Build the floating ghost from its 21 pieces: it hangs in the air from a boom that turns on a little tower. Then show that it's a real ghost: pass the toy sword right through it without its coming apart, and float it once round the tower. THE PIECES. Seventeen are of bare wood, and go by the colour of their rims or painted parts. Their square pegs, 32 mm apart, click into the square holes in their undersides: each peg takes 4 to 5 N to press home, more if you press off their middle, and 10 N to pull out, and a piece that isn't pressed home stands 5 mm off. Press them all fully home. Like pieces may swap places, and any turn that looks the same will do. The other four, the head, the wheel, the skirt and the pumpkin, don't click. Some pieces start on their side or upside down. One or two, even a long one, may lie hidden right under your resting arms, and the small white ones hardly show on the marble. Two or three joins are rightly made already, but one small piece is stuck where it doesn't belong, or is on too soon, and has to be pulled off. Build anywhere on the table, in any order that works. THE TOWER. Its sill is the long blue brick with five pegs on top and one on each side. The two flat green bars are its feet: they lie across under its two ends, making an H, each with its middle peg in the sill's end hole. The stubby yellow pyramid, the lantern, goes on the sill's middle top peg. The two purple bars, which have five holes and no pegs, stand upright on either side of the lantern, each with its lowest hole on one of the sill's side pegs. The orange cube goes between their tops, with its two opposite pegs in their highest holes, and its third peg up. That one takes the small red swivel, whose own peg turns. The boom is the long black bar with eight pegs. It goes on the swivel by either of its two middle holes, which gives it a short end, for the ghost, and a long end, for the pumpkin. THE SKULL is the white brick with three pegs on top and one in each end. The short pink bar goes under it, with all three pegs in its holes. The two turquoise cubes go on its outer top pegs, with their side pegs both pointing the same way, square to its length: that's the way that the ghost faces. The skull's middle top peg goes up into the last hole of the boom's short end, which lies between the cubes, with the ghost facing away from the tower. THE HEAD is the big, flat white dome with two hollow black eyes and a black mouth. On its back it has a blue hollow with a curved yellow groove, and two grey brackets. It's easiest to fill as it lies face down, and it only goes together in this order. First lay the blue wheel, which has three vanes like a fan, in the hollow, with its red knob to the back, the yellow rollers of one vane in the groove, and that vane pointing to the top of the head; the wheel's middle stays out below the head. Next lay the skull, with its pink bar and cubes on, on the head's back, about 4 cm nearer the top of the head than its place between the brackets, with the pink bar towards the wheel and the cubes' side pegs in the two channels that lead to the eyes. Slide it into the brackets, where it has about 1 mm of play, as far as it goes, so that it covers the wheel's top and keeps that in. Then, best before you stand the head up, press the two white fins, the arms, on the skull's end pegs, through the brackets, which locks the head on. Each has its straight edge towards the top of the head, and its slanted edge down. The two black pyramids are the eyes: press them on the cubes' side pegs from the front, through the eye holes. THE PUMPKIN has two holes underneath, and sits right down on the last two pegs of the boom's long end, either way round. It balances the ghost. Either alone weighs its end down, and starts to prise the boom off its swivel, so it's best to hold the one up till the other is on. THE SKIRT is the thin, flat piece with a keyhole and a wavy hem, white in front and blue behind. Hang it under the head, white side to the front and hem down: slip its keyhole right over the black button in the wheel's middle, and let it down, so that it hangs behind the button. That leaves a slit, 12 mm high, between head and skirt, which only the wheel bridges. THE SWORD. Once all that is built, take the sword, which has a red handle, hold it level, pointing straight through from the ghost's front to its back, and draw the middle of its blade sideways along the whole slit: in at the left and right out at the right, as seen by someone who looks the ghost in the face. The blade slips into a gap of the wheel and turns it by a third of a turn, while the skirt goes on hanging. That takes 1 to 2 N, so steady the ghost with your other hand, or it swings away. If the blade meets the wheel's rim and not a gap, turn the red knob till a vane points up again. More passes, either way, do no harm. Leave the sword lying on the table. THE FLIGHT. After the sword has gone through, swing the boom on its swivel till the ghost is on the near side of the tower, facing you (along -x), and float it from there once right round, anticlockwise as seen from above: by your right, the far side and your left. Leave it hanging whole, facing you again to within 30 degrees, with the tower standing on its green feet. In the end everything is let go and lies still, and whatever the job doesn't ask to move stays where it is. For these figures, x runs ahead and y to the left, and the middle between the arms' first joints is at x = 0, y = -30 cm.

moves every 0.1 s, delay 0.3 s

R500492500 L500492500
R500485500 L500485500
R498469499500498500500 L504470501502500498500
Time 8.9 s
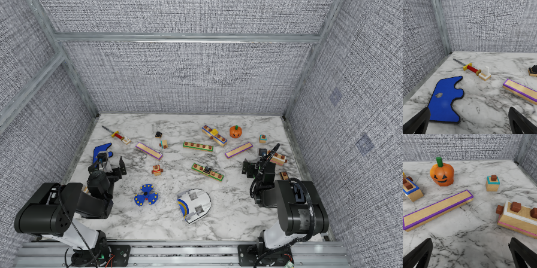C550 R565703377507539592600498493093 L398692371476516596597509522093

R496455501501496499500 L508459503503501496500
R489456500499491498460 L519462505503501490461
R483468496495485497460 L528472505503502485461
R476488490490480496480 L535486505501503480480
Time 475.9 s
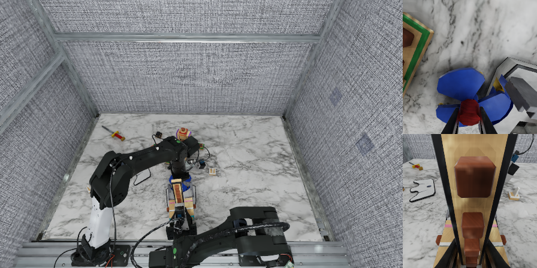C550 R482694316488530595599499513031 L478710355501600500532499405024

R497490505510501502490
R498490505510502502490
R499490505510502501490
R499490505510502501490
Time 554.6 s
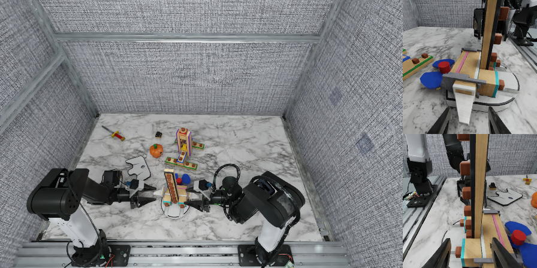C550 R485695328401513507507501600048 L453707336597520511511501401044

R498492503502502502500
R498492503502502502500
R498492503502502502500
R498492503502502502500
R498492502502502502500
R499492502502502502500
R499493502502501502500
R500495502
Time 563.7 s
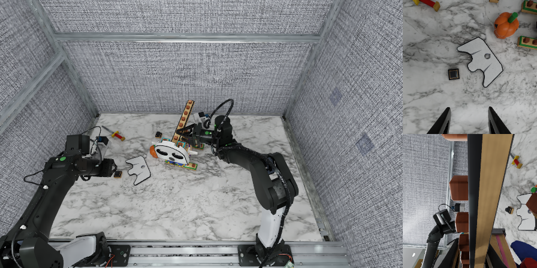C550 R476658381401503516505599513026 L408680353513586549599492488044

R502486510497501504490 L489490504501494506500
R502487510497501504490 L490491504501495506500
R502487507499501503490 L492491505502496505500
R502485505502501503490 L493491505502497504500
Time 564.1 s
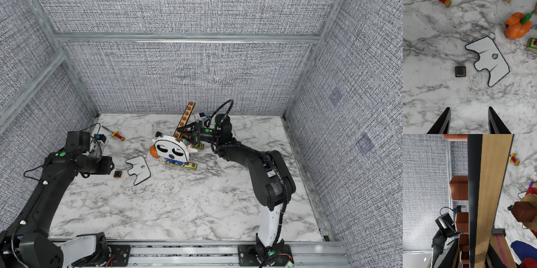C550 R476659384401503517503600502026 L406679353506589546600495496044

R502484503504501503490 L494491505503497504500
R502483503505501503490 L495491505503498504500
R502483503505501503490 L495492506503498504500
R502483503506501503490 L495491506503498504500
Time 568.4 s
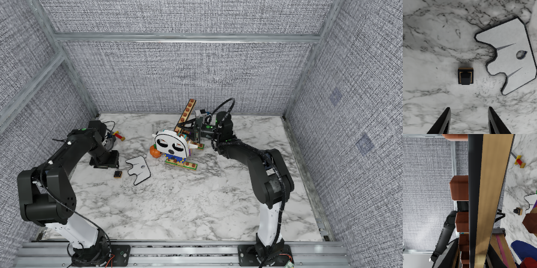C550 R477655386402499518499600501026 L403697363504599510600496501044

R499502498 L496505499495501503500
R499502498 L496506498494501503500
R499502498 L496505499494501503500
R500502498 L497504498495501503500
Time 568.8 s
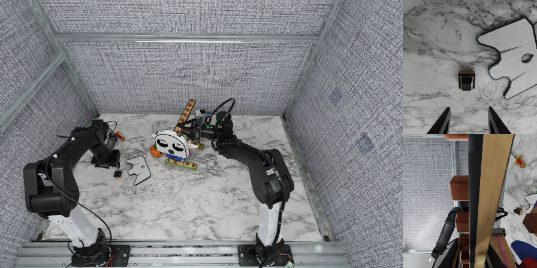C550 R477655386402499518499600501026 L402700364504600506600496501044

R500502498 L497501496497501503500
R500502499 L498500495497501503500
R499502498 L498500495497501503500
R499502498 L498500495497501503500
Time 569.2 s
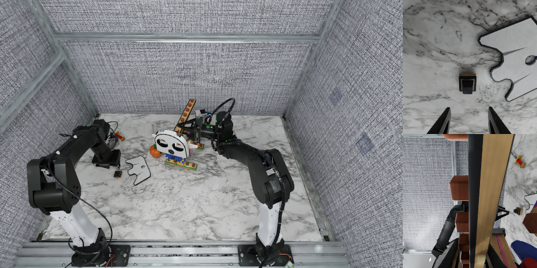C550 R477655386402499518499600501026 L402701365503600503600497501044

R500502498 L497500496498501502500
R500502499 L497500496498501502500
R500502499 L498500497
R500502498 L498500497
R499502498 L498499497
R499502498 L498500497
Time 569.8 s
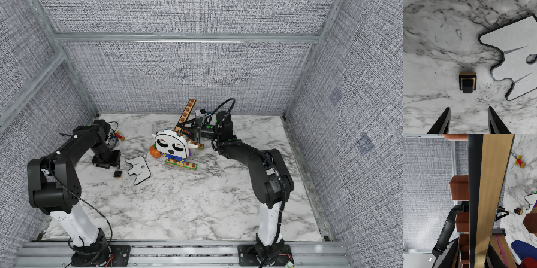C550 R477655386402499518499600501026 L402701365503600502600497501044

R500502498 L498500497
R500502499 L498500497
R500502499 L498499497
R499502498 L498500497
R499502498 L498500497
R500502498 L498500497
R500502499 L498500497
R500502499 L498500497
R500502498 L498499498
R500502498 L499499498
R499502498
R499502498
R500502498
R500502499
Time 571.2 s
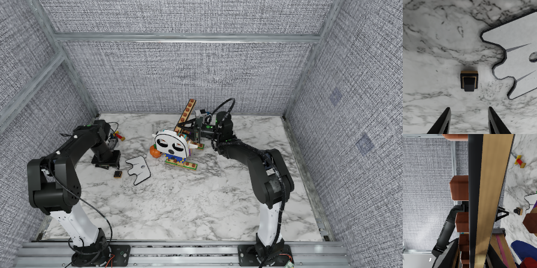C550 R477655386402499518499600501026 L401701364502600501600498500044

R500502499 L500508501
R499502498 L500516501
R500502498 L500515501
R500502498 L500521500
R500502499 L500522499
R499502498 L500523499
R499502498 L500521498
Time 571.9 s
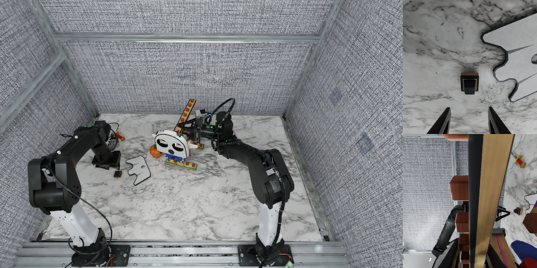C550 R477655386402499518499600501026 L401703364501600502600499500044

R500502498 L500517499
R500503499 L500516499
R500502499 L501516498
R500502498 L501518497
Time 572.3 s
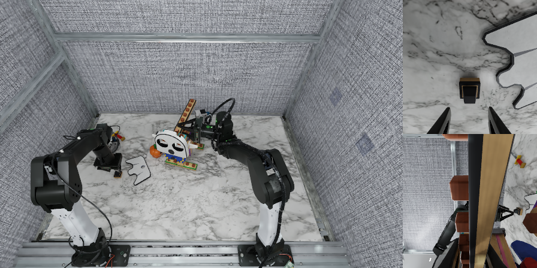C550 R477655386402499518499600501026 L401707364501600501600499500044

R500502498 L501517497
R500502498 L500514497
R499503498 L500511497
R499502498 L500509496
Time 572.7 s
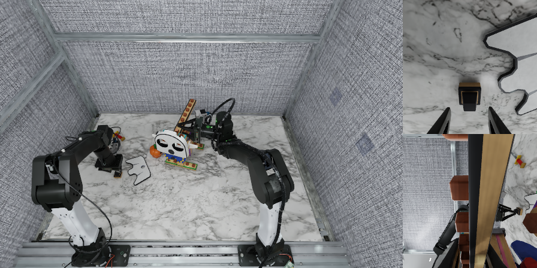C550 R477655386402499518499600501026 L401710365501600501600499500044

R500502499 L500509496
R500502499 L500508495
R500502499 L500508495
R500502499 L500509495
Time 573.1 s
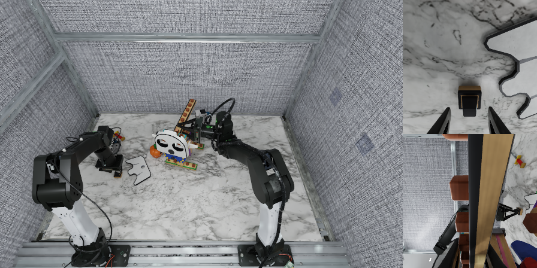C550 R477655386402499518499600501026 L401711365501600502600499500044

R500503499 L500509495
R500503499 L500508495
R500502499 L500509495
R500502499 L500508495
R500502499 L500509495
R500502499 L500508495
R500502499 L500508495
R500502499 L500508495
R500502499 L500509495
R500502499 L500509495
L500507495
L500506496
L500505497
L500505497
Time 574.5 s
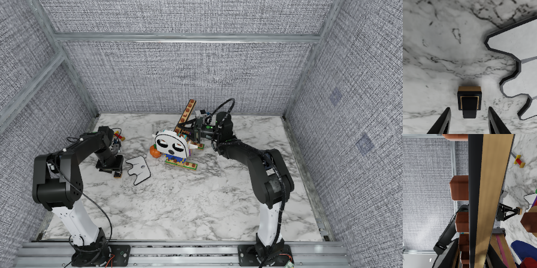C550 R477656386402499518500600501026 L401712365501600501600499500044

L500505497
L500505497
L500505497
L500505497
L500504497
L500502498
L500503499498500500500
L500504498
L500502499
L500499501
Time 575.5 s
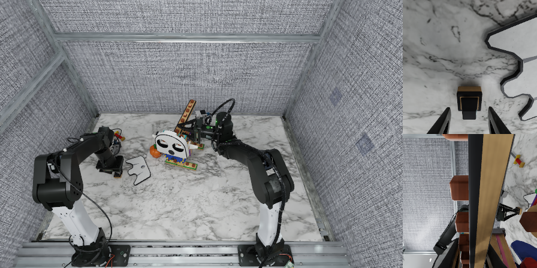C550 R477656386402500518500600500026 L401712364501600501600499500044

L500498501
L500498501
L500498501
L500498501
L500498501
L500498501
L500498501
L500498501
L500498501
L500498502
L500499502
hold
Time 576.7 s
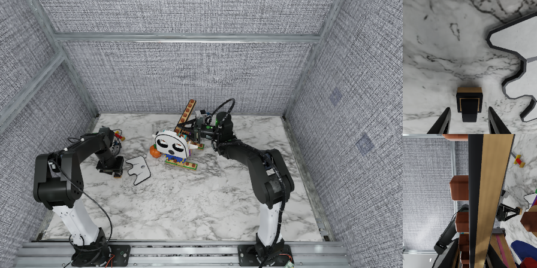C550 R477656386402499518500600501026 L401713364501600499600499500044

hold
hold
L500500500500500500460
L500500500500500500460
L500500500500500500479
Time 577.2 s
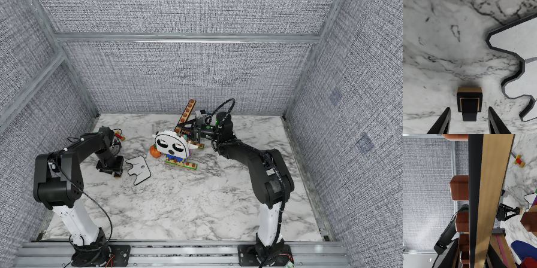C550 R477656386402499518500600501026 L401713364501600500600499500044

L500500500500500500484
L500500500500500500484
L500500500500500500484
hold
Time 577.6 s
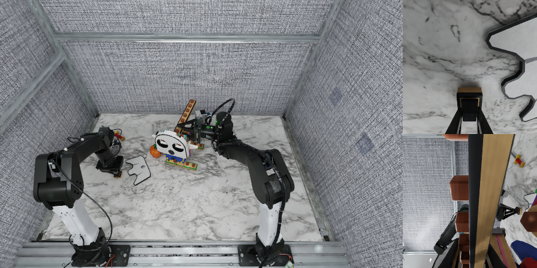C550 R477656386402500518500600500026 L401713364501600500600499500018

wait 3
L500494500
L500488500
L505474499503502502490
L509462497506504503490
L519453494512508506490
L524446494518510509490
L528448494521511510490
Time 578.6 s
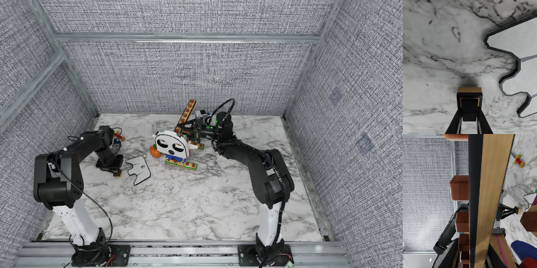C550 R477656386402500518500600500026 L402710364500600500600500498017

L527458490521510510490
L525466490521508509490
L524467493523507508490
L526465498526506506490
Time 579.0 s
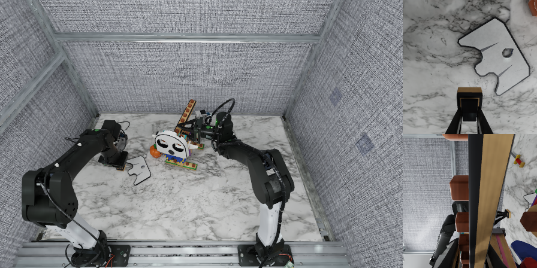C550 R477656386402500518500600500026 L412694363494598517598509484017

L527463501529506505490
L527464502530505503490
L528464502530504501490
L529463504531503498490
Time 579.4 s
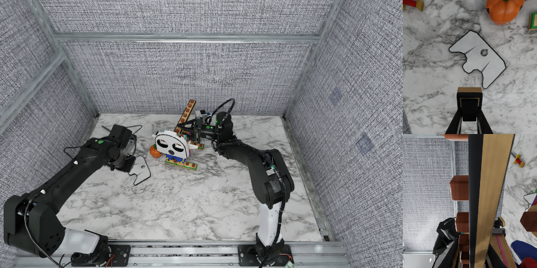C550 R477656386402500518500600500026 L423684358490592538594521474017

L530462504532502496490
L530462505532502493490
L531462505533501491490
L532461505533501487490
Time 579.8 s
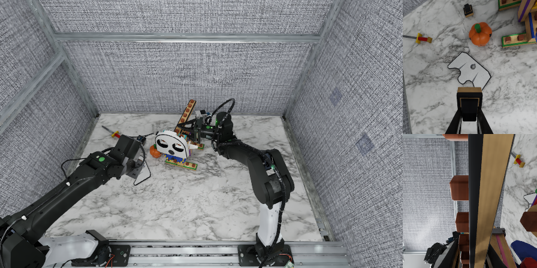C550 R477656386402500518500600500026 L434674355494580560590531468018

L534461504533501485490
L535460504532500481490
L536458504531500479490
L536458503530499475490
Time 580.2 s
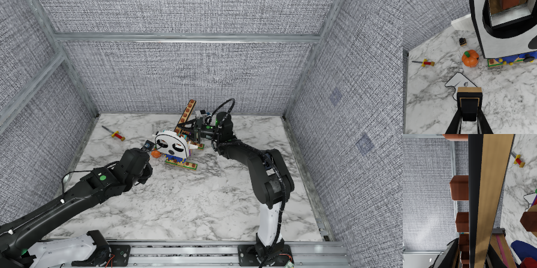C550 R477656386402500518500600500026 L446668353504562578588535468018

L535458501529500473490
L535460500527500470490
L533461500524500470490
L524466501519499474490
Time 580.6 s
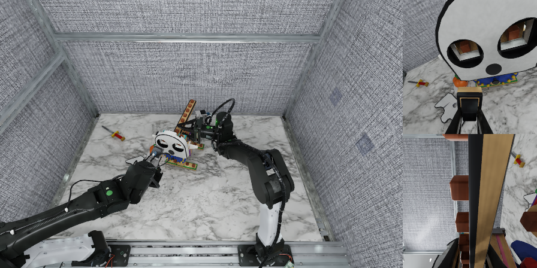C550 R477656386402500518500600500026 L459662351516541590590532470018

L519470501516499476490
L515474501514499477490
L515479500512500479490
L511483499510500482490
